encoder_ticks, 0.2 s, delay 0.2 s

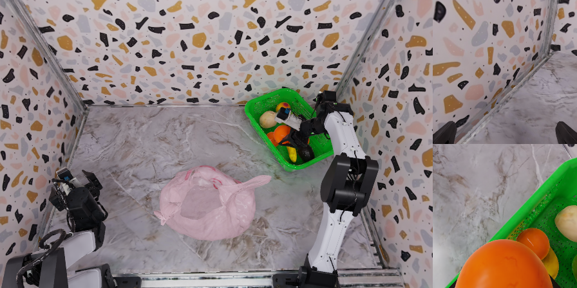R joints -10 126 113 -67 -38 -75, 476 -282 148, 26 58 -77, 93 -37 3, 62. L joints 9 73 10 50 -32 0, 302 446 142, 73 66 -18, 66 -75 -9, 94. Camera -82 -14 924, 56 -2 -83, -2 -100 1
1936,3480,3337,1288,1620,1197,62,2154,2876,2167,2617,1686,2051,94

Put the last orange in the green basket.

1875,3673,3464,1266,1551,1096,22,2154,2876,2167,2617,1686,2051,94
